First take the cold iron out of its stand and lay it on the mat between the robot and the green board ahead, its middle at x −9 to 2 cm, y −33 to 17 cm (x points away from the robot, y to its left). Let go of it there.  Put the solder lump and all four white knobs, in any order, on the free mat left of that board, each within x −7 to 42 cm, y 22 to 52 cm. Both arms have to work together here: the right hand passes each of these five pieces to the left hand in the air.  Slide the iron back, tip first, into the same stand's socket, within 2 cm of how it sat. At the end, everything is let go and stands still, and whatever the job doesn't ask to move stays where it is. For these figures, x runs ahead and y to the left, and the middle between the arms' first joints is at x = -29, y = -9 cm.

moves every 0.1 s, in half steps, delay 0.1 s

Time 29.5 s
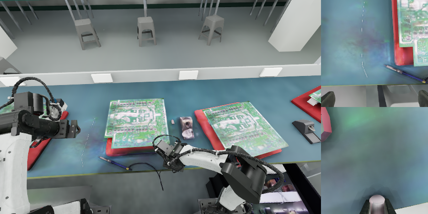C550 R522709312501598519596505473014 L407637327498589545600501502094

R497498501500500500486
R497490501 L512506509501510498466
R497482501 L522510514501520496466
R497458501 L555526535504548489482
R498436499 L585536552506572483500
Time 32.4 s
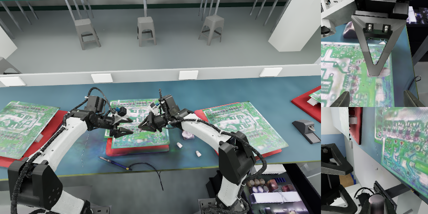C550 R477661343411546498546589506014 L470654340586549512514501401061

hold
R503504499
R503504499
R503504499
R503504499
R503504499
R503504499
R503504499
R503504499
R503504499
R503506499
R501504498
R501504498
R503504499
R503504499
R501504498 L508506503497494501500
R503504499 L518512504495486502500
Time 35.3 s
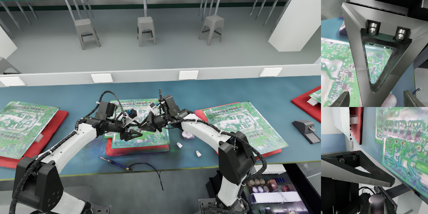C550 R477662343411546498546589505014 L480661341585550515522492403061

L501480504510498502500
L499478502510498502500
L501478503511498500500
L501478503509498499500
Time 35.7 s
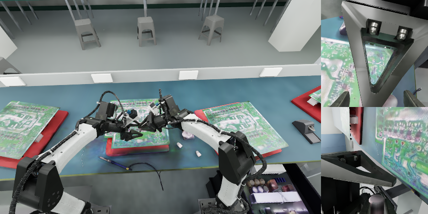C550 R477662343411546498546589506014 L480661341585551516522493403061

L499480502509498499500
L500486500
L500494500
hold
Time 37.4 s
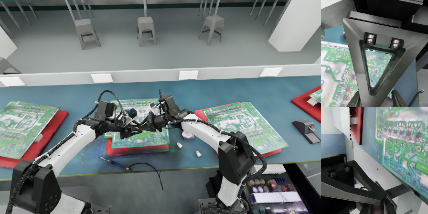C550 R477662343411546498546589506014 L480659341585550518523496403034

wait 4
R498500499498500499520
R500500500498500499520
R500500500498500499516
hold
R497496501
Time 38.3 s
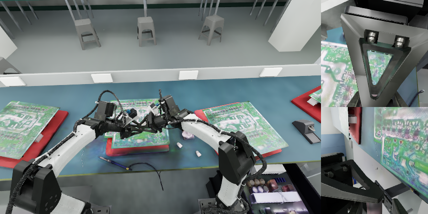C550 R478662342412547498547588505033 L480659341585550518523496403034

R497494503
R505490504 L489500500
R514486503 L479500499
R540482508506502502500 L452502502497500501490
R564474512512504502500 L428504506497496501490
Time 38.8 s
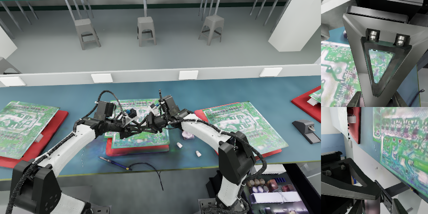C550 R478663342412548497547588504033 L478659341584550519524497403034

R602480530528512499511 L403512527497486501490
R624492541540516495511 L394518545497480503490
R642516549555524488506 L389530572497468503490
R650534561568530482500 L386540591494460504490
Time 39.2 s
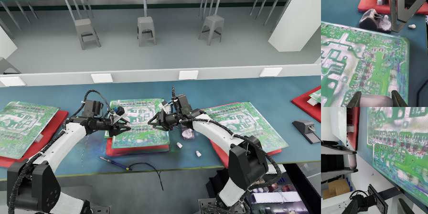C550 R497662348413549511550586510043 L460661349580552530536498407034

R658542564577534475500 L377546600496454505490
R661534567585538471500 L367542609499446508490
R664526559589538464500 L354536609501442509490
R667522550590540458500 L345534604504440508490
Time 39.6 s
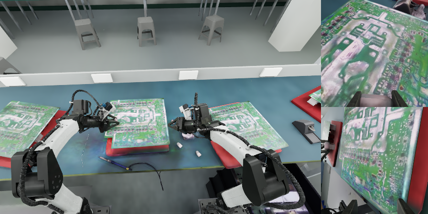C550 R524675353425553540564574521043 L441670363569556546558495419034

R661522537585540454500 L338534595504440508490
R656524529579540452500 L331536585504438506490
R623528525566532458500 L326534575504438506490
R597528527555526465500 L322532568506438506490
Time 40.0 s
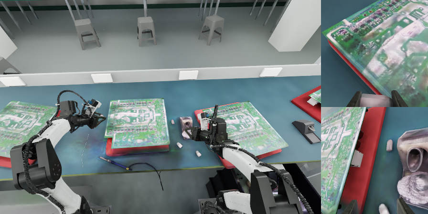C550 R548685352446551567581552526043 L416677375551558563579497439034

R557512529543516475500 L320530556506438506490
R535504532536510483500 L319530547509438505490
R521492531527508489500 L337542539507446505490
R516488525522508491500 L355552537507454505490
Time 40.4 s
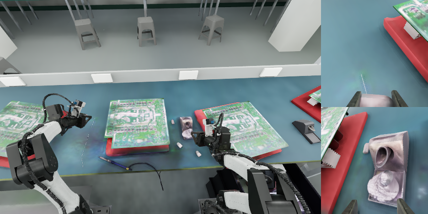C550 R553690354452547574586542529043 L390685380530559575593498465034

R516484521517508493500 L393560536507468505490
R515486518515506495500 L422566533509478505490
R514490514510506495500 L449548530509486505490
R512492513510506495500 L460532528509490505490
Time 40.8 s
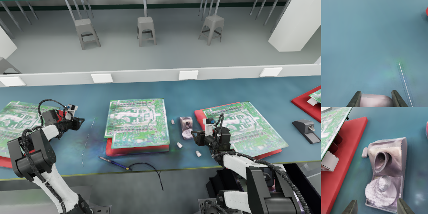C550 R554689355453544576587540530043 L378697383521560577597498475034

R511494510508506496500 L468510523509492505490
R510496508505504498500 L472496520509492505490
R507498505 L476492515507492505490
R503498503 L476494513505492504490
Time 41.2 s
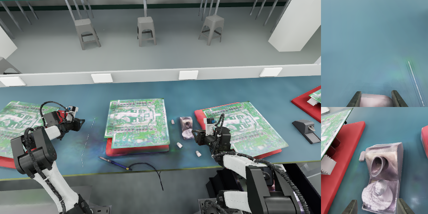C550 R555688356456542579588538529043 L377699384520559578597500475034

L477496511506492502490
L477496511506492502490
L480500508504494501490
L488502504
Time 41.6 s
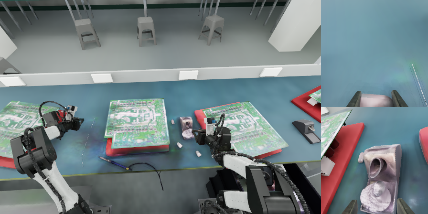C550 R556688357456542579588537529043 L375698385518557580597501477034

L495502502
hold
hold
hold
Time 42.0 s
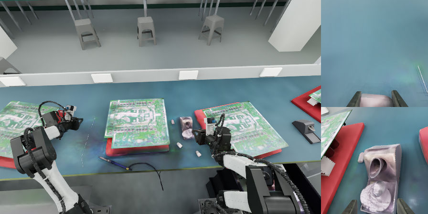C550 R556688357456542579588537529043 L374698386517557580598501478034

hold
R494512511502502501500 L501508503
R490522522502506501500 L499514504501500503490
R487530531504508501500 L501522504
R481522534506506502500 L501524504
R483508534509506503500 L503524503
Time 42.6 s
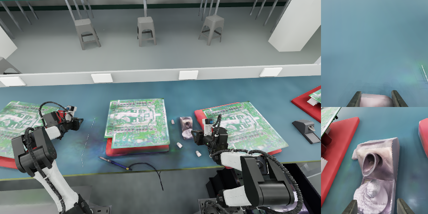C550 R554696359458546578589537526043 L374701387516557581598502479034

R486498533511506504500 L504522501
R489486530513506505500 L506516500
R489482526511504504500 L507514498
R489482524509502503500 L507514498
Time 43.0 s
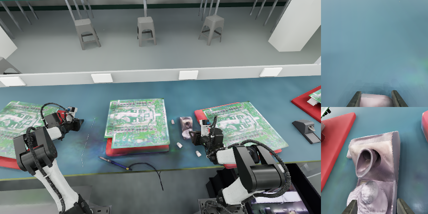C550 R553699361459545579589537525043 L373703387516556581598503479034

R486488522508500503500 L510518497
R486492522508498503500 L510520495497502497490
R484492522508498503500 L511520493
R486486522508500503500 L511518493
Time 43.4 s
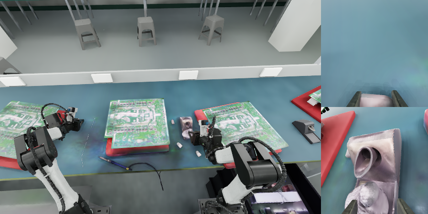C550 R552702361459546579589537525043 L373704387516556581598503479034

R488480521509500503500 L512514496
R491478520509500503500 L512512496
R493478521509500503500 L511512493
R493478519508500503500 L511510493
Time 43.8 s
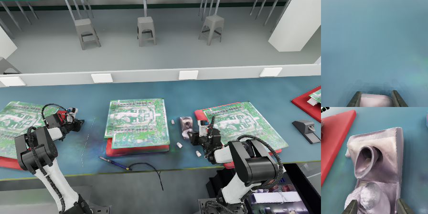C550 R552702362458545579589537526043 L373705388516556581598502479034

R493478519507500505500 L513510494
R493482514505500504500 L511510493
R495488507 L509510493
R497496501 L507510492
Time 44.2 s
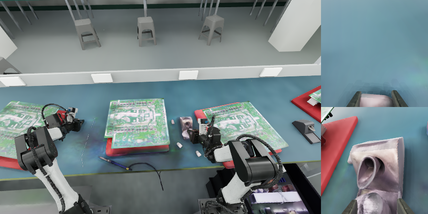C550 R551699364458542580589537527043 L373705388516556581598503479034

L506510494
L506506496
L503502497
L503502499
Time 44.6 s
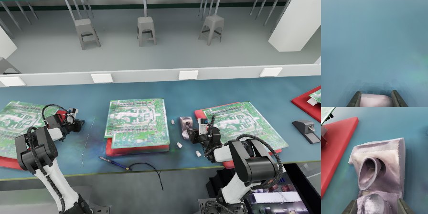C550 R551699364458542580589538527043 L373706387516557581598502479034

hold
hold
hold
R498500499500500500460 L503500499500500500524
R498500499500500500460 L502500501500500500524
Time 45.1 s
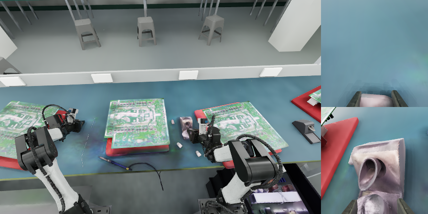C550 R550699364457542580588538528024 L374706387516557581598502479035

R503502499499502497477 L503500499500500500521
R501502498501500498477
R501502498500500500477
hold
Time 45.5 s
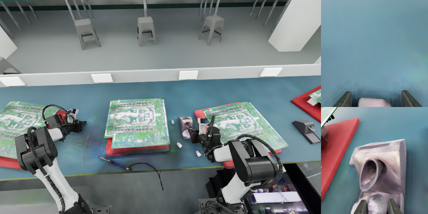C550 R551699364457542580588538527024 L374706386516557580598501479056

R501500498 L499488497
R502498501 L499480496
R502490501 L503458486500502500500
R504482499 L506436479
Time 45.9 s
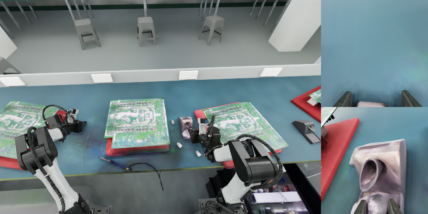C550 R551699364457542580588538527024 L374707386517557580598501479056

R508470495 L530412460503512499531
R510456491 L551390448504522499531
R511436483 L585386435506536500517
R511422474 L611394428506548500500
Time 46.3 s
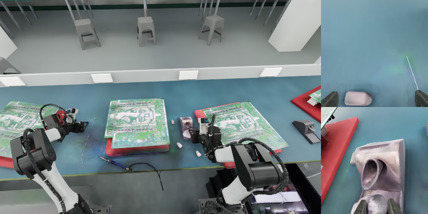C550 R551696362458544579589538526024 L380696380523556579596499472087

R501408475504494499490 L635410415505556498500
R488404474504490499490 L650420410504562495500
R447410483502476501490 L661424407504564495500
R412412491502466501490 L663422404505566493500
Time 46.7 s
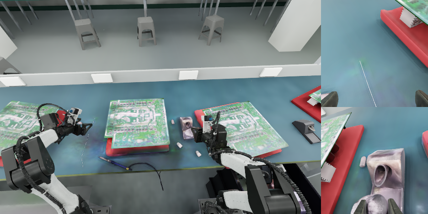C550 R552683359458544580589537526024 L399684369544553572586499448087

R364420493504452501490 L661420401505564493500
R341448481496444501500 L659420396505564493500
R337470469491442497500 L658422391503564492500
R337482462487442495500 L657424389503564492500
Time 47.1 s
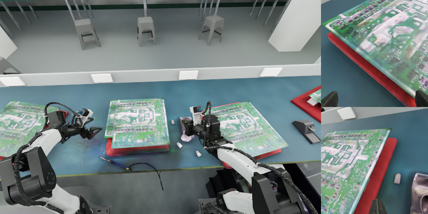C550 R528668360439537570579536550000 L422673357566550557565501424087

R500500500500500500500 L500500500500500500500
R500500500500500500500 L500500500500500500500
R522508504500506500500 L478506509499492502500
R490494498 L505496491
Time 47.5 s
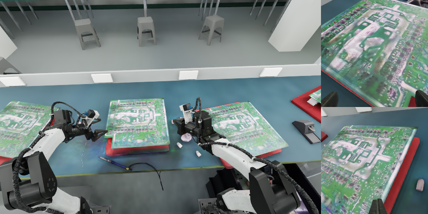C550 R522667360435539565576536554000 L427672354570548553560501420087

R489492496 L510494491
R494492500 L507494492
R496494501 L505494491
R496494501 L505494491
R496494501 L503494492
